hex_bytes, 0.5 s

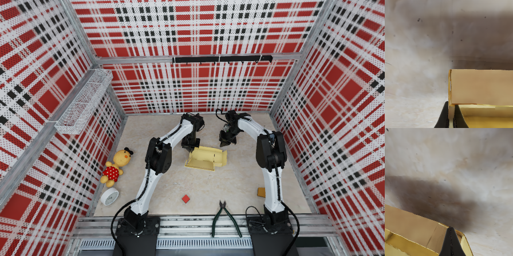R 162 811 537, -39 92 -6, 91 38 -16, 0. L -26 815 500, -2 99 -11, 99 0 -17, 5. Camera 884, -2 77 64, 100 2 0

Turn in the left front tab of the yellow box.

7FA80A802800800800FFF800800800800800800FFF
